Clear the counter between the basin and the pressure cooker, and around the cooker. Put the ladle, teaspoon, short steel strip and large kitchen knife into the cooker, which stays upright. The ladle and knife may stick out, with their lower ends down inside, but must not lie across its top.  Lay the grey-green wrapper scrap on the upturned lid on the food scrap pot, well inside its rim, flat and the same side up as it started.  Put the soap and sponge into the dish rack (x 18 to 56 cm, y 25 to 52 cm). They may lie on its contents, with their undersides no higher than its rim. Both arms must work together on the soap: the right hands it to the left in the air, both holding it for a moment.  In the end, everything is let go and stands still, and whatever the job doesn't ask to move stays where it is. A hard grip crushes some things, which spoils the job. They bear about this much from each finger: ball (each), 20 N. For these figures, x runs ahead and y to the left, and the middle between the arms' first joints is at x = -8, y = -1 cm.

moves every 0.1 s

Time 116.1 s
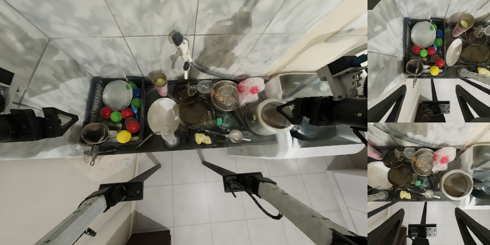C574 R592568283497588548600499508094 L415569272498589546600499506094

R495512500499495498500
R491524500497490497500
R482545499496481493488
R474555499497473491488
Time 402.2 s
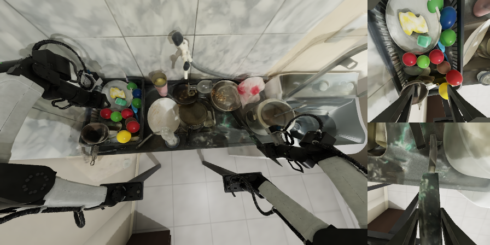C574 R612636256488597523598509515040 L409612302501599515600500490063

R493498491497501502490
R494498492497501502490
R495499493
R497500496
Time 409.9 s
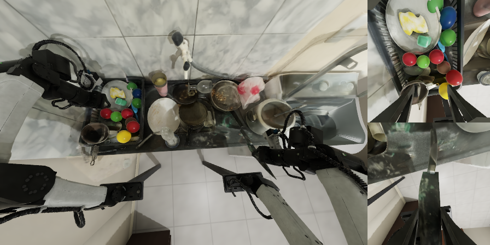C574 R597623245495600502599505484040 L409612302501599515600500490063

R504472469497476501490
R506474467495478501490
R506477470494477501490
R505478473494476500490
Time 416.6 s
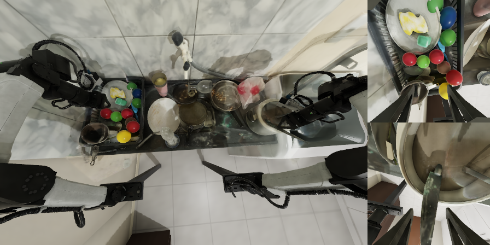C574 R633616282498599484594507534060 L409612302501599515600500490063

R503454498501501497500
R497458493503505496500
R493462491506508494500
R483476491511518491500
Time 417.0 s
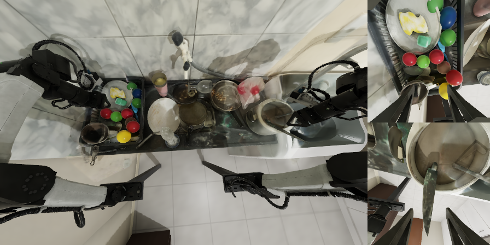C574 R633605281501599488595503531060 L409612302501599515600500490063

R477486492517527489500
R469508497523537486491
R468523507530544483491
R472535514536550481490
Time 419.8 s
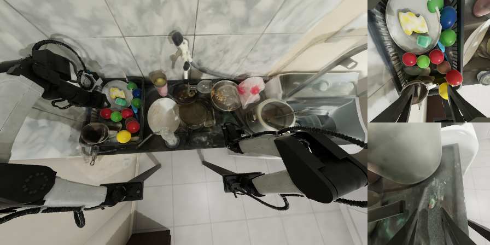C574 R603655275573559535523526406040 L409612302501599515600500490063

R500501497
R500501497
R500501497
R500501497
R500501497
R500501498
R500501498
R500501498
R500501498
R501501498
R501501498
R501501498
R500501498
R500501498
R508508500494500500500
R515514502489501499500
R514515503490501499500
R512514510492500501500
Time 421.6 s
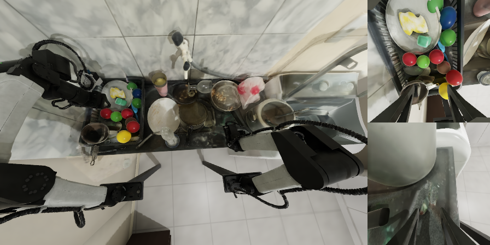C574 R607659272575560526523514404040 L409612302501599515600500490063

R508511514495499502500
R508511516496500502500
R505509515
R501509515500499503500
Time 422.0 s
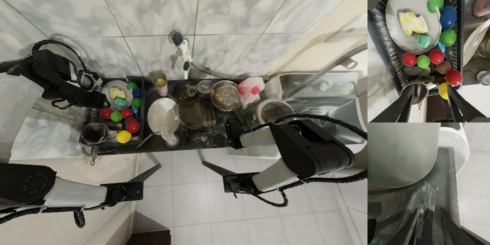C574 R610661273576561521523505403040 L409612302501599515600500490063

R500509514501499503500
R499511513501500503500
R499510513502501503500
R499509513502501503500
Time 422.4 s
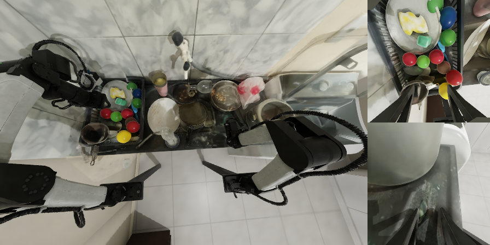C574 R610664273576562520524502403040 L409612302501599515600500490063

R499509513502501503500
R499508512503501503500
R499506510503501503500
R499506508503501503500
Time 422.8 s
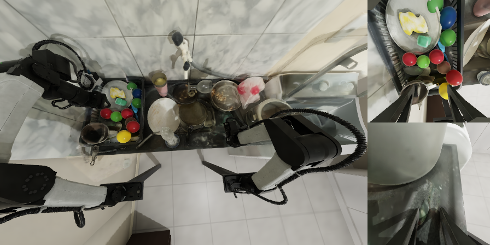C574 R610665274576561520524501403040 L409612302501599515600500490063

R499505508503501503500
R499505508503501503500
R499505508503501503500
R499504507502501503500
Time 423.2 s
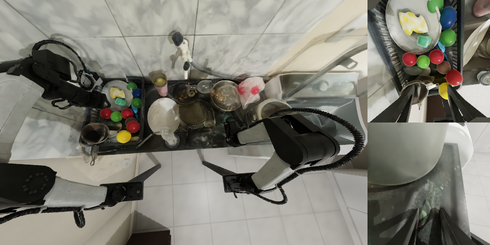C574 R610665275576562520524502403040 L409612302501599515600500490063

R499503505502501503500
R499502504
R498502503
R498502503
R498502503
R498502503501500502495
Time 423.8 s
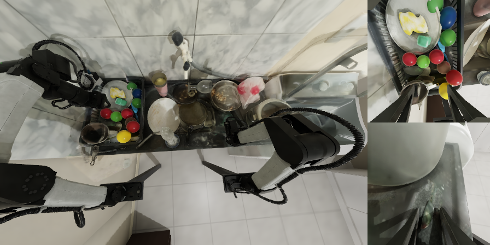C574 R610666275576562520523502403039 L409612302501599515600500490063

R498502503501500502495
R498502503501500502495
R497502503501500502495
R497502502501500502495
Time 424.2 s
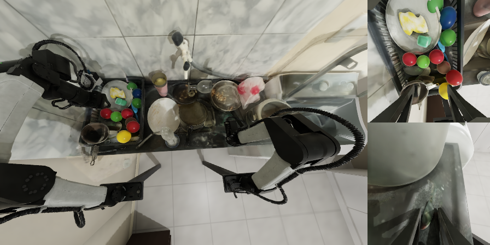C574 R610666275576562520523502403031 L409612302501599515600500490063

R497502503501500502495
R497502502501500502495
R498502502501500502495
R498502501501500502495
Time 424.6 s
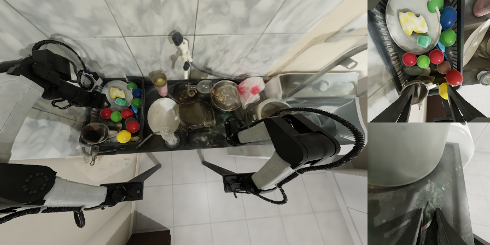C574 R610666276576562520523502403024 L409612302501599515600500490063

R498502501501500502495
R498502501501500501495
R498502501501500501495
R498502501501500502495
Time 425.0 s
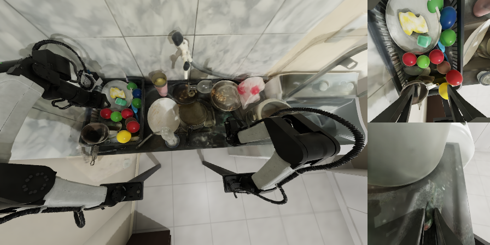C574 R610666276576562520523503403018 L409612302501599515600500490063

R498502500500500502495
R498502500500500501495
R498502500500500501495
R498502499500500501495
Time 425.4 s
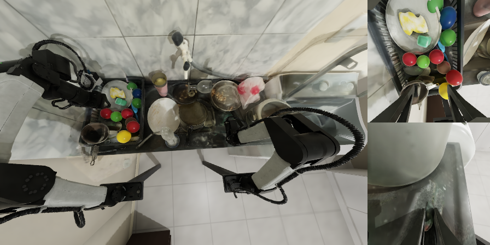C574 R610666276576562520523503403017 L409612302501599515600500490063

R493494496500500501508
R487486493
R483479492
R481473490
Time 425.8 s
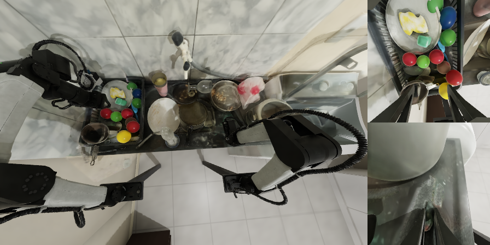C574 R606665276573565521524505403017 L409612302501599515600500490063

R490475491
R499480491499502496500
R504485491498502495500
R504486494498501495500
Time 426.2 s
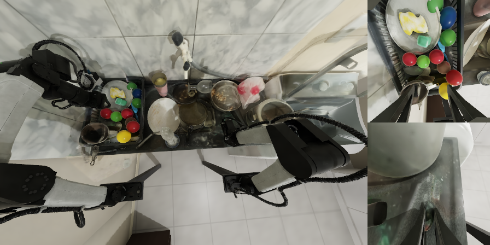C574 R604662275572566520522505403017 L409612302501599515600500490063

R504485496499500495500
R503485497500500495500
R503487498500499495500
R504490498500499495500
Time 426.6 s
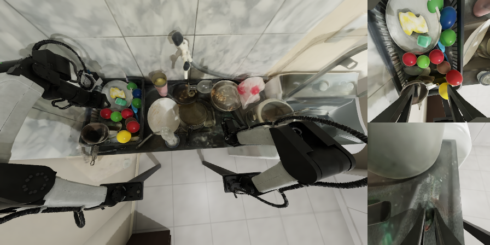C574 R603660274572566520522505403017 L409612302501599515600500490063

R504493498500499495500
R504495498500500496500
R503497498
R502499498
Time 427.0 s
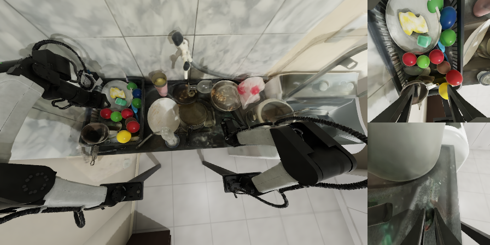C574 R604659274575563520523504403017 L409612302501599515600500490063

hold
hold
hold
hold
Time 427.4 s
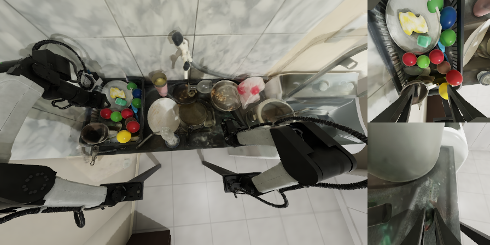C574 R605659274575563520523503403017 L409612302501599515600500490063

hold
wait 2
R494488498500498501500
R490476494500496501500
R482461498499492502500
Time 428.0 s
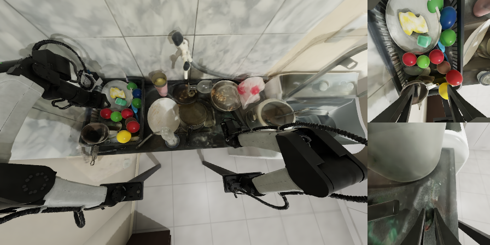C574 R602654274574563524526507404017 L409612302501599515600500490063

R479454501496491502500
R478459514494490502500
R476464527492489502500
R477475544492488503500
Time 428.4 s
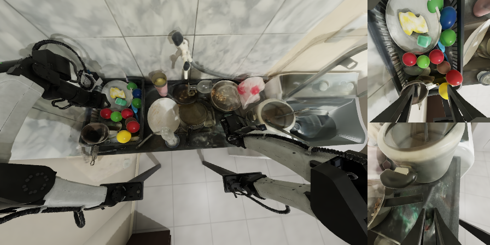C574 R595639281570563533534511407017 L409612302501599515600500490063

R477482552491487504500
R480491560491486504500
R483500564490486504500
R488509565490486504500
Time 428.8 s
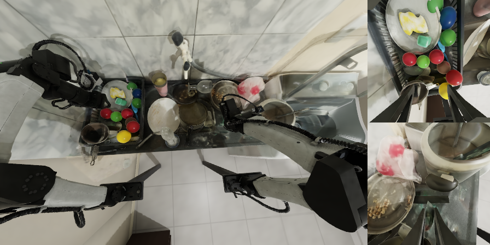C574 R589632300565565539545509411016 L409612302501599515600500490063

R489511570492486505500
R489515574494486505500
R488518578496487505500
R490524575497487505500
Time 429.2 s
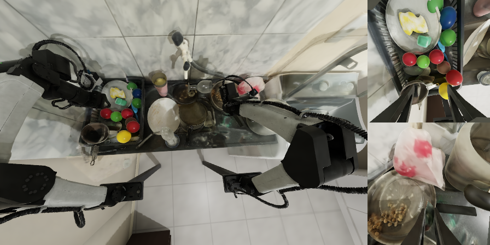C574 R587634320561568541553504415016 L409612302501599515600500490063

R492528572497488505500
R494527559498489505500
R495525550499491504500
R495519533500493504500
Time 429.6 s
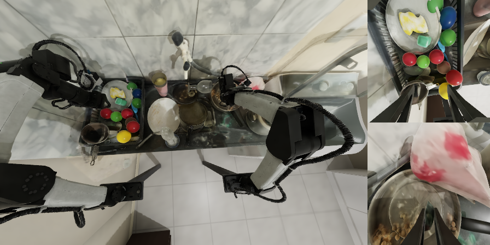C574 R586640335557570543559502419016 L409612302501599515600500490063

R496514524500495504500
R497511517501496504500
R498510516501497504500
R498511515501497504500
